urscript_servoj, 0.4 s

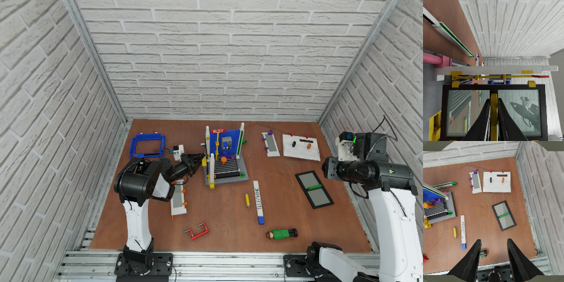R joints -8 61 78 -72 0 0, 248 -339 291, 56 -7 -83, -14 -99 -1, 42. L joints -11 119 35 84 43 -90, 398 108 130, 59 -81 1, -1 1 100, 10. Camera -121 68 897, 62 0 -78, 1 -100 1
servoj([-0.1355, 1.0671, 1.3590, -1.2629, -0.0026, 0.0002]) # right
rq_move(133) # right
servoj([-0.1953, 2.0760, 0.6059, 1.4648, 0.7445, -1.5695]) # left
rq_move(227) # left

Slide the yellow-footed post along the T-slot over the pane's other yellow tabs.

rq_move(131) # right
servoj([-0.2312, 2.0772, 0.6208, 1.4344, 0.6869, -1.5631]) # left
rq_move(255) # left
